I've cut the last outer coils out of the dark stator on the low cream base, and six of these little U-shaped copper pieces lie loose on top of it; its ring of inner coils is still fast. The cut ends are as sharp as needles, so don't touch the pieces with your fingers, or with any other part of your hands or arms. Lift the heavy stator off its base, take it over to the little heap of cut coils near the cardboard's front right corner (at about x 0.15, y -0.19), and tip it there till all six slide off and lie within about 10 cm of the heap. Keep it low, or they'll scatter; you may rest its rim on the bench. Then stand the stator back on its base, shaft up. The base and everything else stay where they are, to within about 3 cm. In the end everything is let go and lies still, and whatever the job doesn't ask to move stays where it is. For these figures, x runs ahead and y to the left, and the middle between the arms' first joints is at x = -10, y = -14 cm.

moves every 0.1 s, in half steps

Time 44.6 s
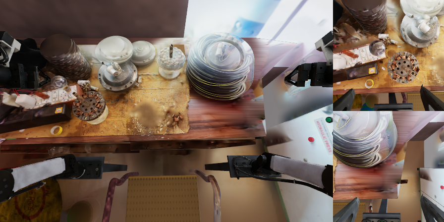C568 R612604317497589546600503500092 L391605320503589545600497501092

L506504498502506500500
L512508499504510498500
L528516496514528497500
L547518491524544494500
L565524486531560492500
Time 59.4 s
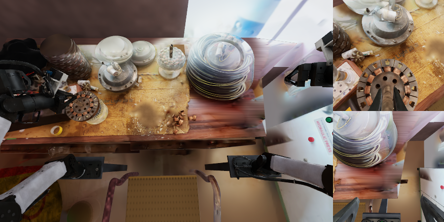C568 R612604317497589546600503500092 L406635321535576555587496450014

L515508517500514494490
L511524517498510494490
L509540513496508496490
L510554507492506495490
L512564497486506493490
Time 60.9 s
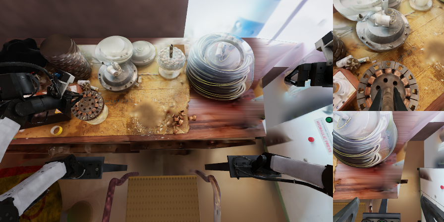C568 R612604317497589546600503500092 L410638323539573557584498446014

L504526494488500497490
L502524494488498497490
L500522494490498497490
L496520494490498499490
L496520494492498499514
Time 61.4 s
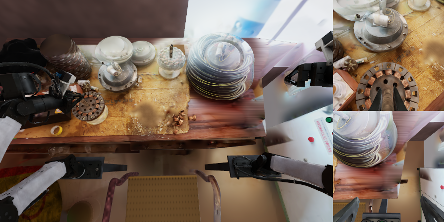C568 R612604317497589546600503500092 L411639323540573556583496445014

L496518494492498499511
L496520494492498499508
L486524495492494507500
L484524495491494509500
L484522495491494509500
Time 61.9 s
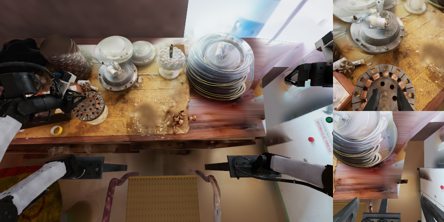C568 R612604317497589546600503500092 L412639323543572555583493444024

L484506493493496508540
L487488491496498506540
L483442487502500506540
L475394486508500507529
L465364484516500507517
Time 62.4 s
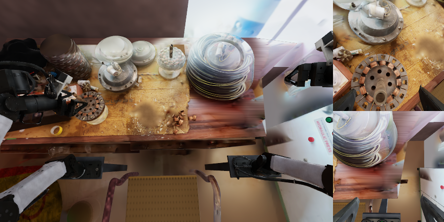C568 R612604317497589546600503500092 L410636318541577548584487448088

L464360474520504505500
L473390476520506505500
L485416487520510505500
L494448496516510505500
L498466502514508505500
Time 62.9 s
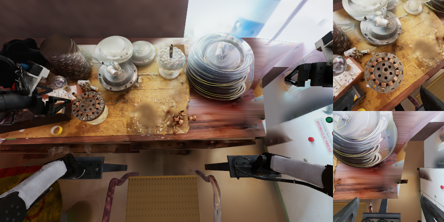C568 R612604317497589546600503500092 L405619313540576551585490448091

L500476504512506503500
L500478502510504503500
L500480502510504503500
L500480502510504503500
L500482502508502501500
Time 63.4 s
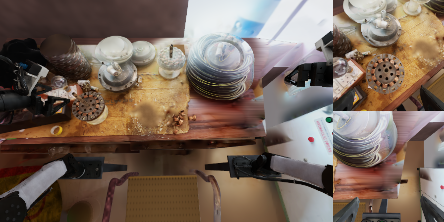C568 R612604317497589546600503500092 L405618313540575552584492446091

L500486500506502500500
L500490500
L502494498
hold
hold
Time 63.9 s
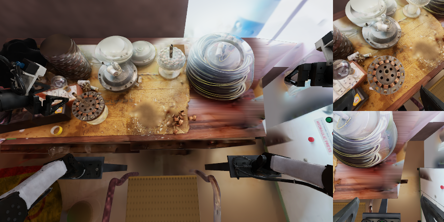C568 R612604317497589546600503500092 L405616314541574554584494445091

hold
hold
hold
hold
hold
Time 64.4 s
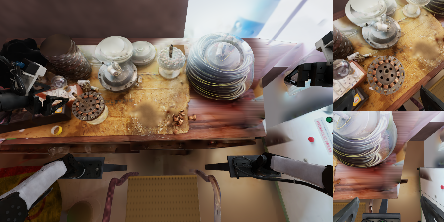C568 R612604317497589546600503500092 L405616313541574554584494445091

hold
hold
hold
hold
hold
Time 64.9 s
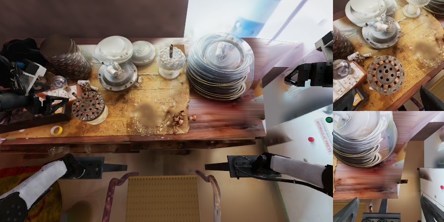C568 R612604317497589546600503500092 L405616313541574554584494445091

hold
hold
hold
hold
hold
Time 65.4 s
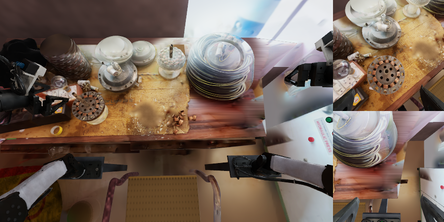C568 R612604317497589546600503500092 L405616313541574554584494445091

done
